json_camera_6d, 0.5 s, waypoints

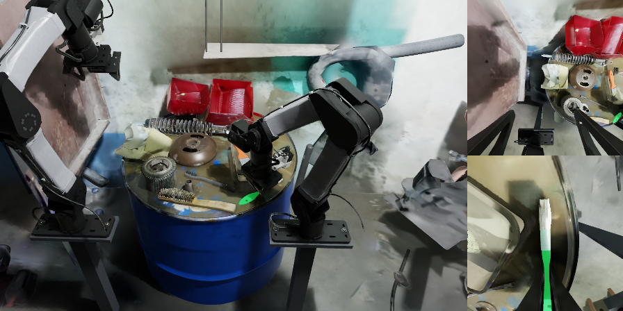R 81 100 1076, 6 64 76, 65 56 -52, 9. L -360 -216 992, 1 38 92, 100 1 -2, 92. Camera 790, 0 -77 -64
{"right": {"position": [0.081, 0.100, 1.076], "rotation": [0.756, -0.527, 0.388, 0.652, 0.555, -0.516], "gripper": 0.009}, "left": {"position": [-0.360, -0.216, 0.992], "rotation": [0.021, -0.924, 0.383, 1.000, 0.015, -0.019], "gripper": 0.092}}

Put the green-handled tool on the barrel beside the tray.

{"right": {"position": [0.087, 0.100, 1.083], "rotation": [0.747, -0.570, 0.342, 0.644, 0.493, -0.585], "gripper": 0.000}, "left": {"position": [-0.360, -0.216, 0.992], "rotation": [0.021, -0.924, 0.382, 1.000, 0.015, -0.020], "gripper": 0.092}}
